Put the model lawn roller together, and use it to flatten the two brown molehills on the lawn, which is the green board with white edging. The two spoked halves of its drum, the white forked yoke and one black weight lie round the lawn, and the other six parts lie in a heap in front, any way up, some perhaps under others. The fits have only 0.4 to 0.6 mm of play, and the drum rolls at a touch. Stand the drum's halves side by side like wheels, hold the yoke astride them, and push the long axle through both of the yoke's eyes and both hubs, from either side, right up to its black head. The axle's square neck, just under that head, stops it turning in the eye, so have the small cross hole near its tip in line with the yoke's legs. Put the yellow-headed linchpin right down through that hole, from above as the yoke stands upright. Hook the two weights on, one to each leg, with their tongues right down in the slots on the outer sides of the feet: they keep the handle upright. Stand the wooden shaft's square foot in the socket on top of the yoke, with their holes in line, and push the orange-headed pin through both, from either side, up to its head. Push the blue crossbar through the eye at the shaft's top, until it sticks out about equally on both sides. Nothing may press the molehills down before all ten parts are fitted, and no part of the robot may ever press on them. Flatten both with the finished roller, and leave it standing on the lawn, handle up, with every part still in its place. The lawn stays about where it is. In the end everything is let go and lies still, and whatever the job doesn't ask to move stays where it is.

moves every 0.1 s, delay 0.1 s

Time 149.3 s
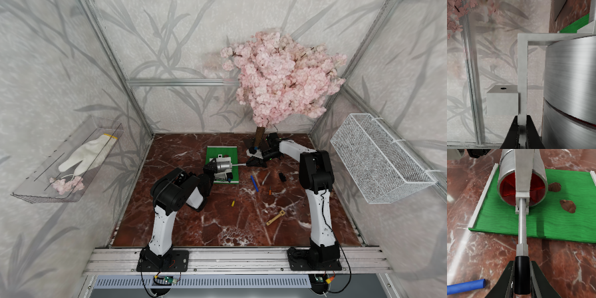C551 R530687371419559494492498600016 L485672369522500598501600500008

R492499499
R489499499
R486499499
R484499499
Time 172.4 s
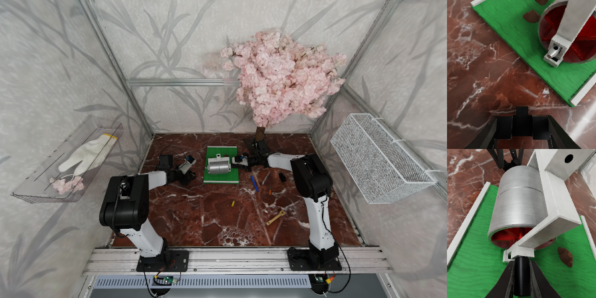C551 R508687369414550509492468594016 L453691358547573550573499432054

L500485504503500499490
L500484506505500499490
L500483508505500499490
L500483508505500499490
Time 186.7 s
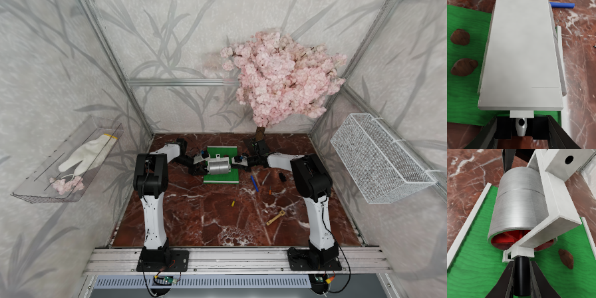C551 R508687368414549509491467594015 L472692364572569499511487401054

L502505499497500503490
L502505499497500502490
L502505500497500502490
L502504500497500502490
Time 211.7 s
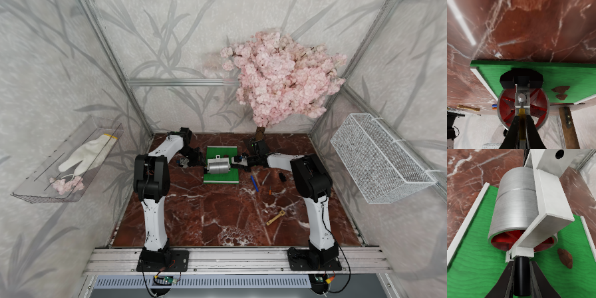C551 R508687369414550510492467594016 L471682366551586500498502600009

L503496500
L504493500
L504492500
L504492500
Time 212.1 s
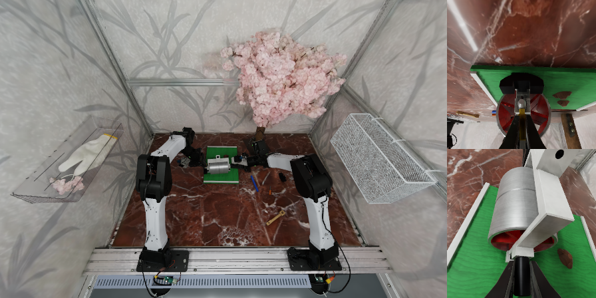C551 R508687369414550510492467594016 L471683366548588499498502600009

L504492500
L504494500
L503496500
L503499500
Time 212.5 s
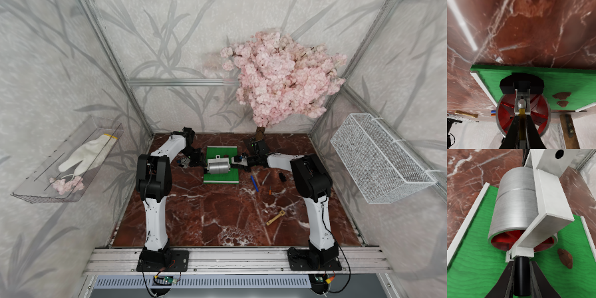C551 R508687369414550510492467594016 L471683366548588499497503600009

L503501500
L503503500
L502504500
L502504499
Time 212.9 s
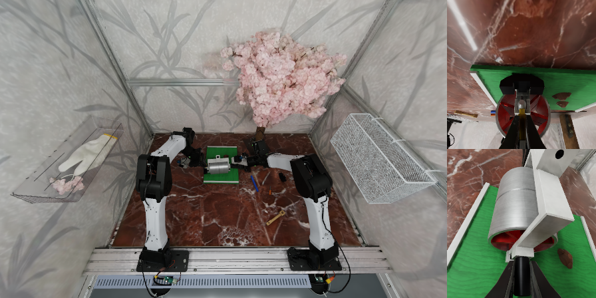C551 R508687369414550510492467594016 L471683366548588499497503600009

L502504499
L502504499
L502504499
L502504499
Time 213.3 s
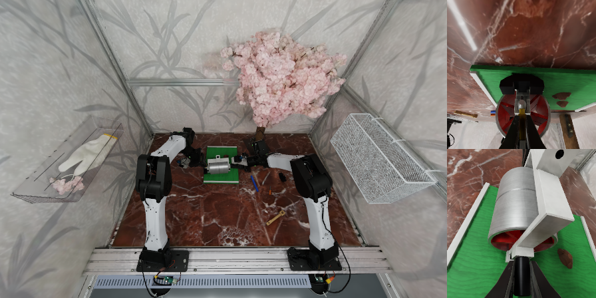C551 R508687369414550510492467594016 L471683366548588500497502600009

L502504499
L502504499
L502504499
L501504499
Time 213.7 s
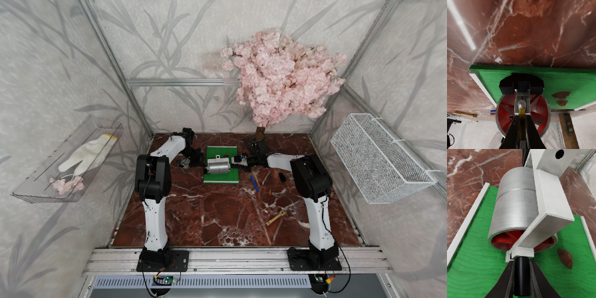C551 R508687369414550510492467594016 L471683366548587500497501600009

L501504499
L501504499
L502504499
L502504499
L502501499
L502499500
L502499500500500500516
L501499500500500500516
L502499499500500500513
L502498498
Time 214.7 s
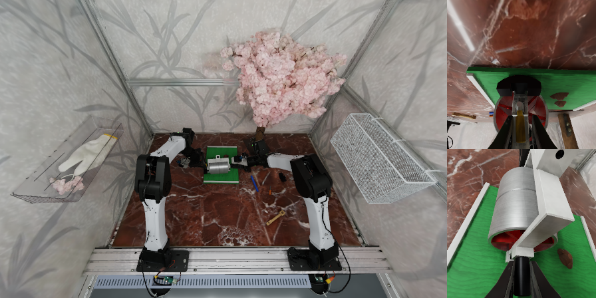C551 R508687369414550510492467594016 L471684366548588502496500600023

L502497498
L503496498
L503496499
L502496499
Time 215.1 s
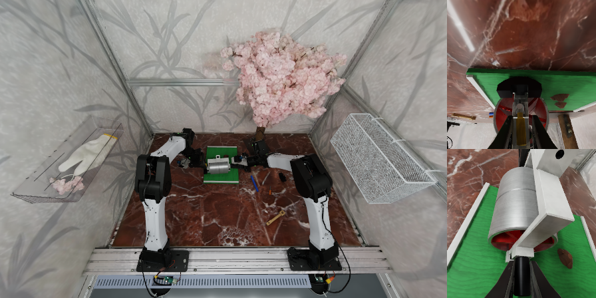C551 R508687369414550510492467594016 L471684366547588501496500600023

L495486499
L489477500
L479469500502502499500
L471465499503503499500
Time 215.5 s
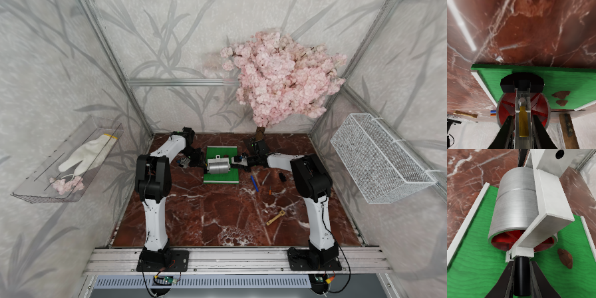C551 R508687369414550510492467594016 L470681366547588500497501600023

L463470496514515502500
L462473494526527504500
L467478493537539507500
L470484497544546511500
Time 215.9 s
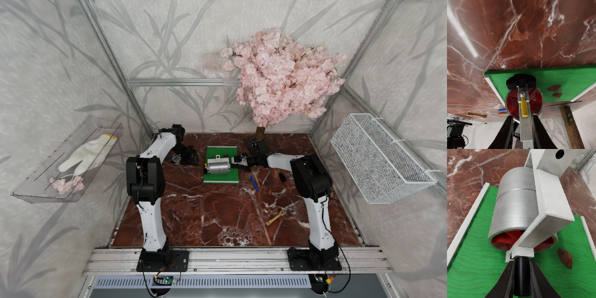C551 R508687369414550510492467594016 L459675363546588505513488598023

L474489504548549514500
L477492508551550517500
L480492510552550519500
L482490512554550521500
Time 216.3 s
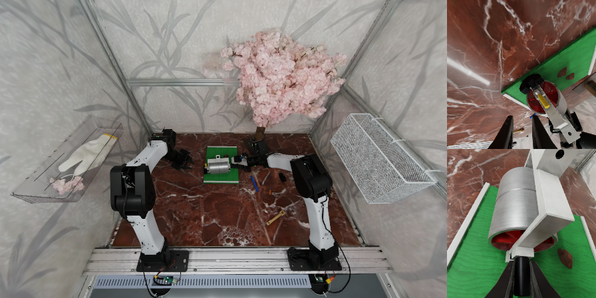C551 R508687369414550510492467594016 L453675358543588519556457571023

L486487514555549524500
L488486515556548526500
L493484515556546529500
L496483516556545530500
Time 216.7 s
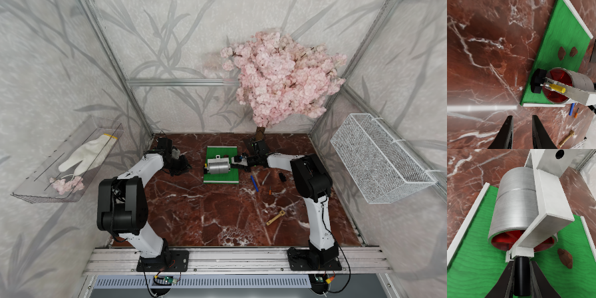C551 R508687369414550510492467594016 L451676356541584537586451517023

L499481516557543533500
L501480516558542535500
L504478516558539537500
L508475516559538539500
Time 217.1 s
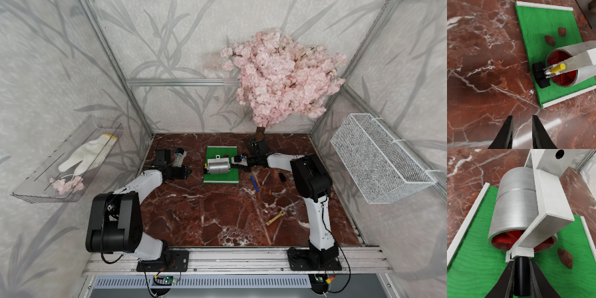C551 R508687369414550510492467594016 L451678353538574555591480464023

L512473517559535541500
L513471516560532542500
L517469516561528544500
L519466515562525545500
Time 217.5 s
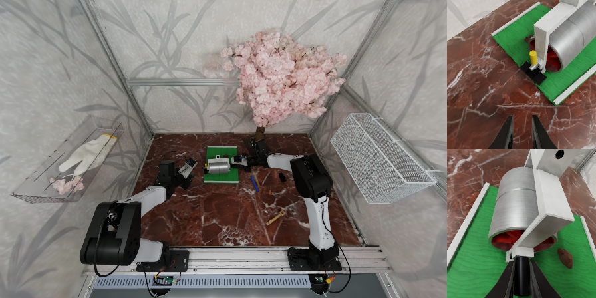C551 R508687369414550510492467594016 L457681351537560571570532436023

L523463515562521546500
L525463516562517546500
L531464515561512546500
L536461514561508545500
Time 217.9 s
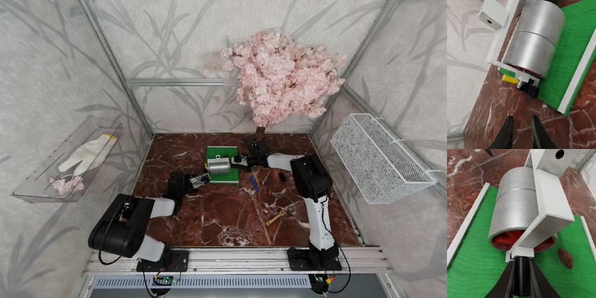C551 R508687369414550510492467594016 L467682351537541583527581448023

L534456521551503533500
L528453526540499520500
L514452531530496508500
L504459530521495502500
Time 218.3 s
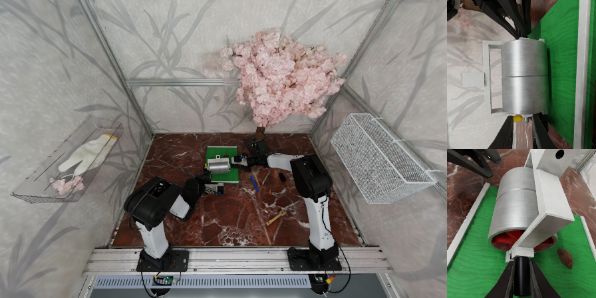C551 R508687369414550510492467594016 L481677357537520591497598480023

L498474519514496500500
L497482510509497500500
L496485506508497500500
L496485505507498499500
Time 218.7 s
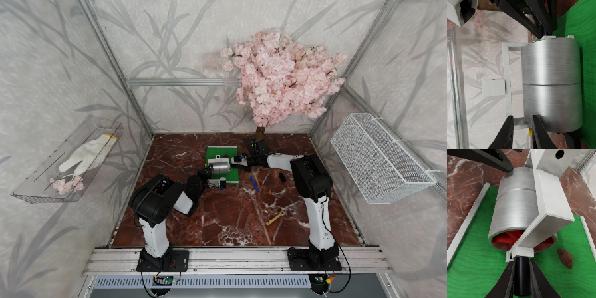C551 R508687369414550510492467594016 L481675360535517592496599483023

L497485505507498499500
L497485505507498498500
L497485505507499498500
L498488504505499498500
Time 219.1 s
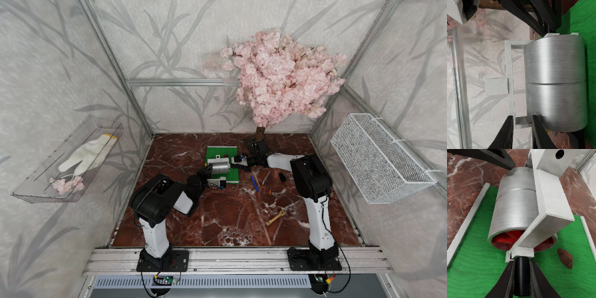C551 R508687369414550510492467594016 L480673360535514593497599487023

L498492502503499499500
L499497501
hold
hold
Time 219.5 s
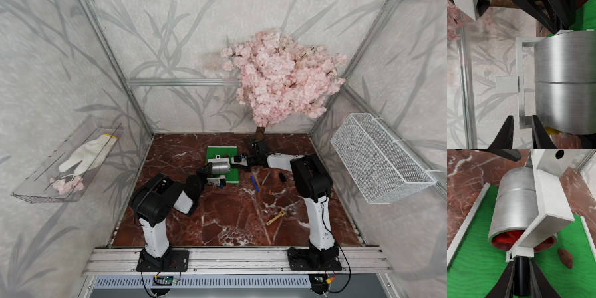C551 R508687369414550510492467594016 L480671361534510593498599490023

hold
hold
L502501506502500499500
L504500511504500499500
L506500516506501498500
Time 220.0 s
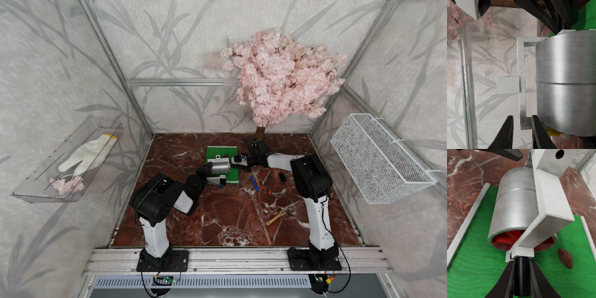C551 R508687368414550510492467594016 L481672363534509594498600492023

L506498517507501498500
L505496514507501497500
L505496510506501497500
L503496505504502498500
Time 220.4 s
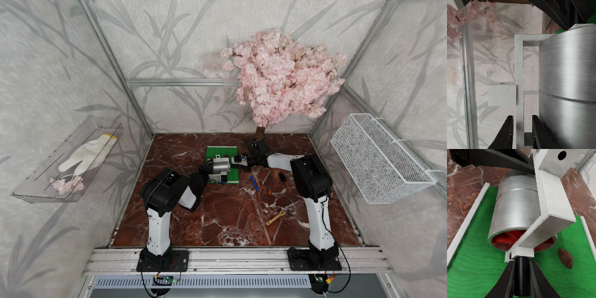C551 R508687369414550510492467594016 L482672368533503594500600497023

L502496502
L501497500
L501498500
hold
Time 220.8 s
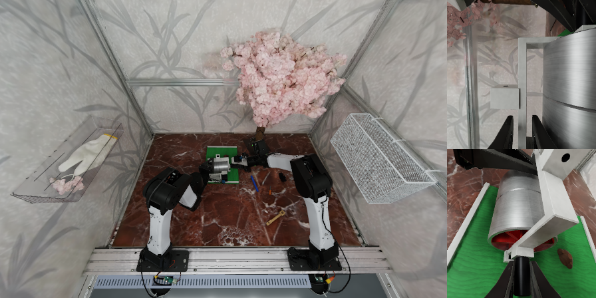C551 R508687369414550510492467594016 L482672368534501594501600498023

hold
hold
hold
hold
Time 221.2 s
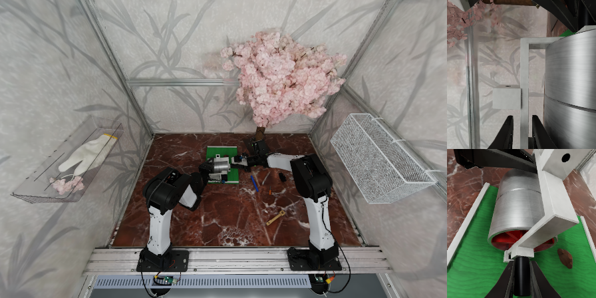C551 R508687369414550510492467594016 L482671369535500594501600499023

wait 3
L501502502495500500500
L501502504491500499500
L501502504492500499477
L500499502494500499477
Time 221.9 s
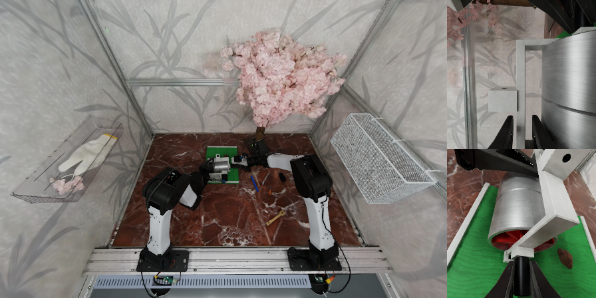C551 R508687369414550510492467594016 L483672369535504594501600495009

L499499501496500499491
L499499501497499500493
L498499501497499500493
L498499501498499500493
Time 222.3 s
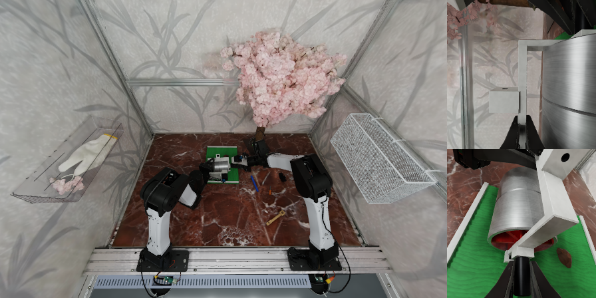C551 R508687369414550511493467594016 L483672369536506593502600493008

hold
hold
hold
hold
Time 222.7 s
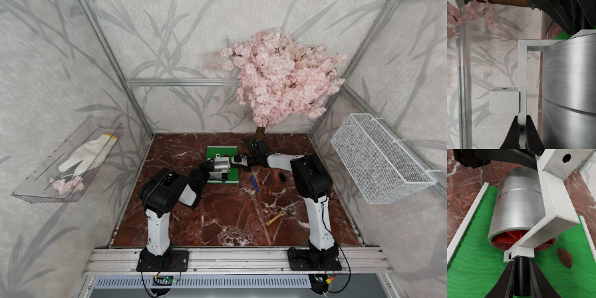C551 R508687369414550510493467594016 L483672370535507593502600491008

hold
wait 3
R501500501500500500518
R502500501500500500518
R502500501500500500515
